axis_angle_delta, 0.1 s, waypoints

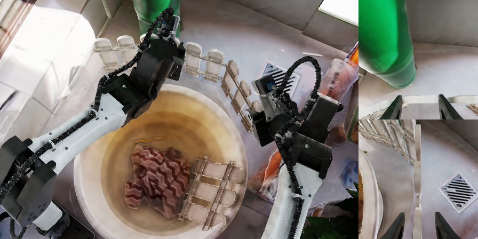R 496 -23 163, 28 63 -72, 90 -43 -3, 42. L 504 233 174, 80 26 -54, 31 -95 -1, 48. Camera 198 -18 1016, 19 14 -97, 59 -81 0

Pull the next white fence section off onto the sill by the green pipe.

right position: 0.0 -0.2 0.6; rotation: -0.21 -0.71 -0.67 1.2; gripper: 0.0
left position: 0.0 0.0 0.0; rotation: 0.51 0.61 0.61 0.4; gripper: 2.6
